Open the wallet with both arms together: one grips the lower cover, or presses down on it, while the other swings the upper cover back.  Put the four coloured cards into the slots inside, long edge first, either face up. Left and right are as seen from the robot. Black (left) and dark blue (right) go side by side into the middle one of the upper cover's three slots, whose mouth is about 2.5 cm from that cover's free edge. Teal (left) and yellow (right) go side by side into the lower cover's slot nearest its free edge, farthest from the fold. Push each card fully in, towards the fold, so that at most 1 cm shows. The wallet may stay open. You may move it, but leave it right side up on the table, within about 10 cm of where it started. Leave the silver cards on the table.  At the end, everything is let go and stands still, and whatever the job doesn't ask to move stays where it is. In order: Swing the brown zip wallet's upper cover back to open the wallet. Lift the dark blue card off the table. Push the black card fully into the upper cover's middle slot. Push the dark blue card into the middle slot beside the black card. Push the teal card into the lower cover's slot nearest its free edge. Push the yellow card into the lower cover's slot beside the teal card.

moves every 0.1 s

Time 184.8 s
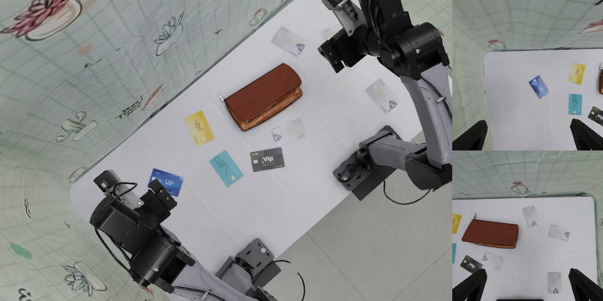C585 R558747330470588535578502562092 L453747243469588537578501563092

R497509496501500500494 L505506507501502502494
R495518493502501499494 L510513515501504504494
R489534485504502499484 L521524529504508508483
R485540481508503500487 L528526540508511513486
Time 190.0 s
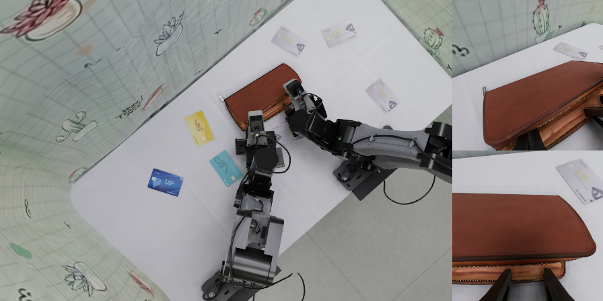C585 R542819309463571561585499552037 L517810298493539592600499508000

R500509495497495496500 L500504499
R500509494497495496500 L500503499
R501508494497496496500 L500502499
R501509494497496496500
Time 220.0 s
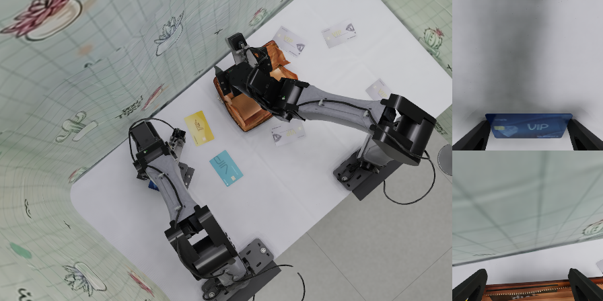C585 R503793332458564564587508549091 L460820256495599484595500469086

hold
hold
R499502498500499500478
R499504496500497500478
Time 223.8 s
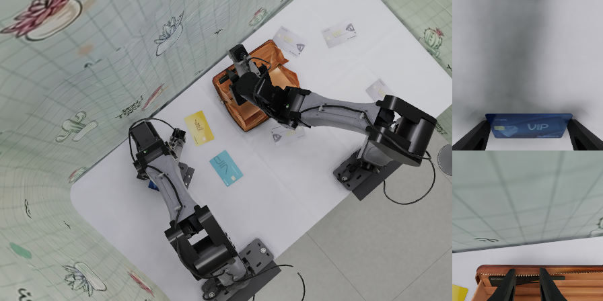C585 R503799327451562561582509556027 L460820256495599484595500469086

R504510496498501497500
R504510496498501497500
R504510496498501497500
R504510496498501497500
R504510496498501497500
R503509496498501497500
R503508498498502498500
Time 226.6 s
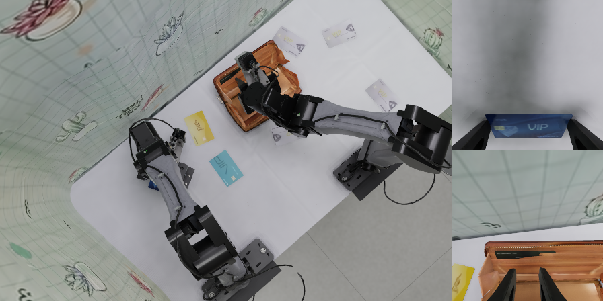C585 R509795321454565560583508555027 L460820256495599484595500469086

R511499492
R507498494
R505496495
R504495495
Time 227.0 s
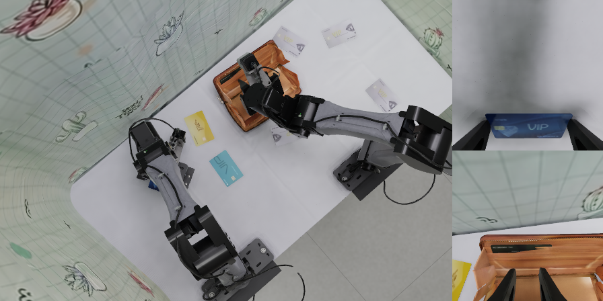C585 R511796320455567560583506555027 L460820256495599484595500469086

R503495495
R502495497
R501497498
hold
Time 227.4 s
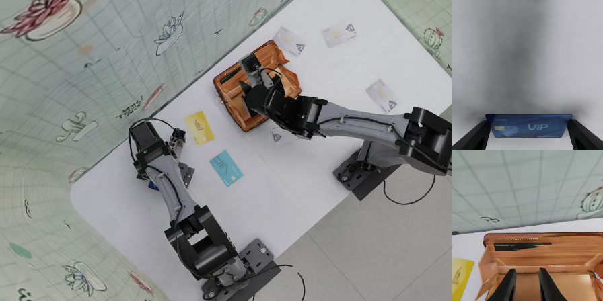C585 R511795319454566560583507555027 L460820256495599484595500469086

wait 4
R494497506
R488495512
R480493520500499500500
R471491526
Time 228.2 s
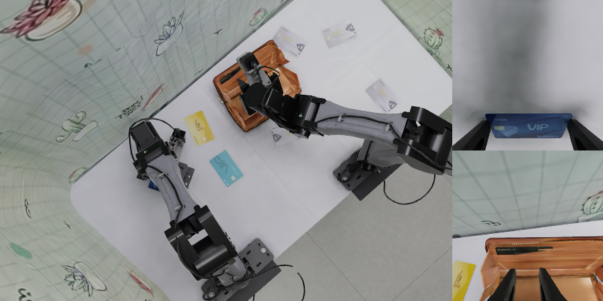C585 R509793321455566560583508555027 L460820256495599484595500469086

R472494527499497500500
R475499522498496499500
R479504516498495499500
R481506514499495499500
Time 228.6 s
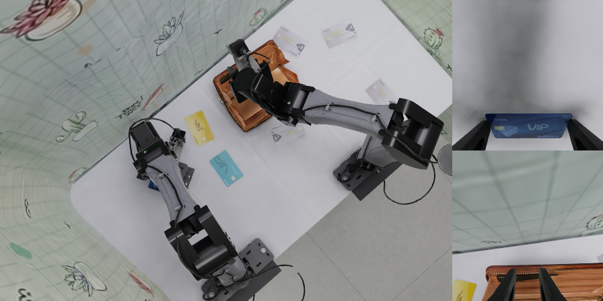C585 R504793327455566560584508554027 L460820256495599484595500469086

R486506510499496499500
R487502508500496500500
R487498507500496501500
R487497507500497502500
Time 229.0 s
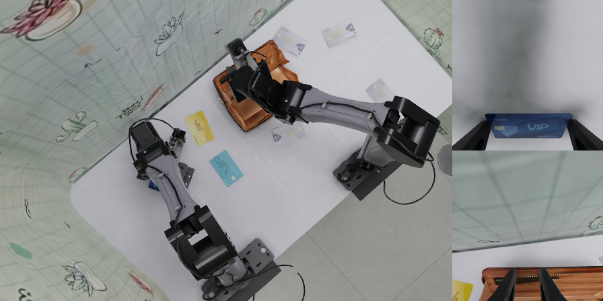C585 R503794328456567559584507555027 L460820256495599484595500469086

R488498507500497502500
R488499507500497501500
R490499506500497501500
R492498503
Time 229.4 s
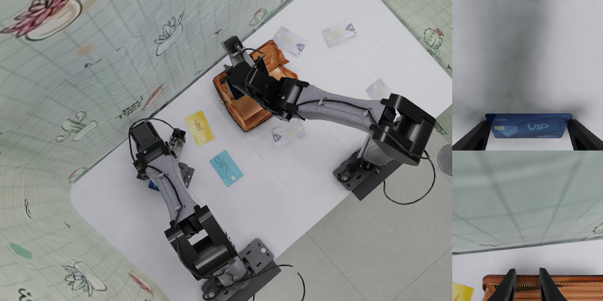C585 R501794329455568558582507556027 L460820256495599484595500469086

R495497502
R497498501
R498498501
hold
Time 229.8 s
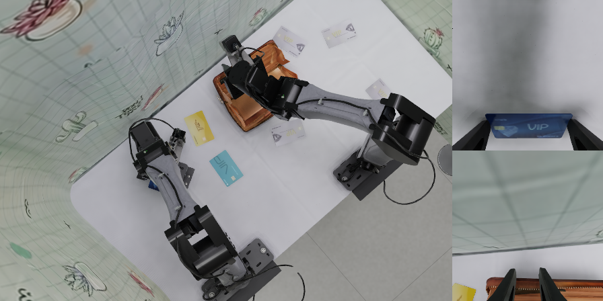C585 R500794329453567558582508557027 L460820256495599484595500469086

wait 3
R502503500
R502505499
R503507499
R504510498499501499500
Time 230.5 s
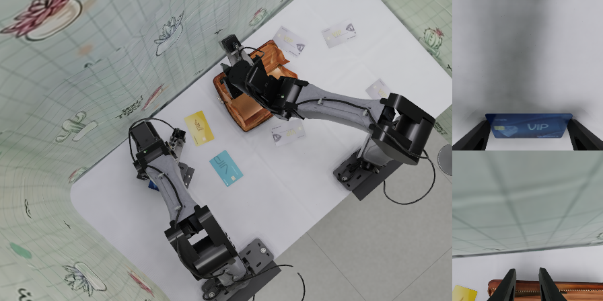C585 R499793330452566558581509557027 L460820256495599484595500469086

R506514497
R507516496498501497500
R508515496498501497500
R508515496498501497500
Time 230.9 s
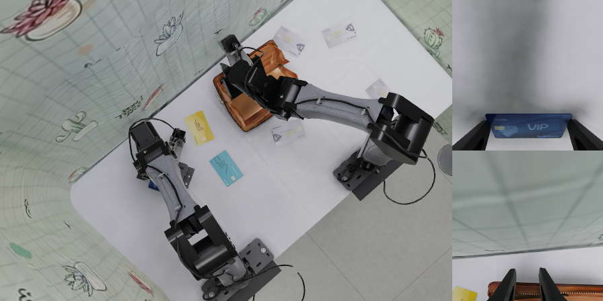C585 R499793330452566558581509557027 L460820256495599484595500469086

R508514496498501497500
R508514496498501497500
R508514495498501497500
R508513496498501497500
R507511496498501498500
R505507497
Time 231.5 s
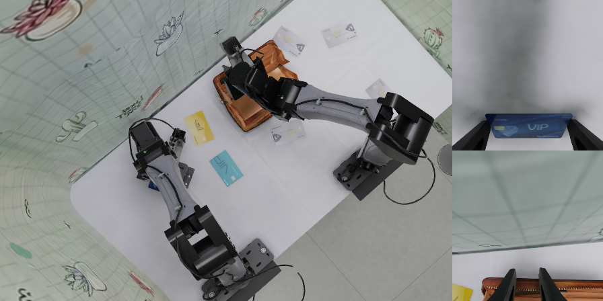C585 R501796329453567557582508557027 L460820256495599484595500469086

R503503498
hold
hold
hold
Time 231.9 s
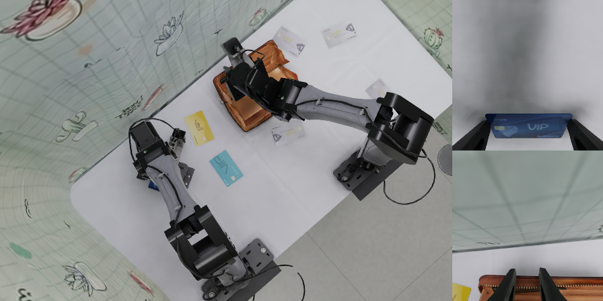C585 R501797329454568557582508557027 L460820256495599484595500469086

hold
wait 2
R501500499
R501502498
R502504497
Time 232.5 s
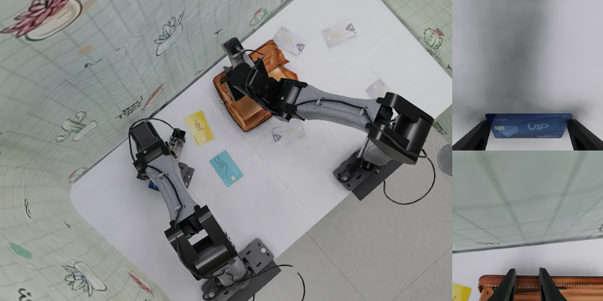C585 R501797329454568557582509556027 L460820256495599484595500469086

R503506497
R504508496
R505510494
R506512493
